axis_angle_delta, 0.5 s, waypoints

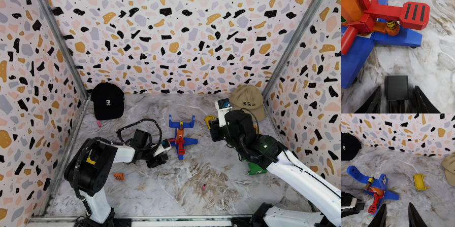R 310 -123 296, 84 23 -48, 27 -96 1, 29. L 304 84 16, 22 -67 -71, -95 -31 0, 47. Camera -139 70 867, 65 -3 -76, -2 -100 3

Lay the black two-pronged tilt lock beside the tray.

right rotation: 0.44 0.29 0.85 0.1; gripper: 3.0
left position: 0.0 0.0 0.3; rotation: -0.15 0.99 -0.03 0.2; gripper: 1.8
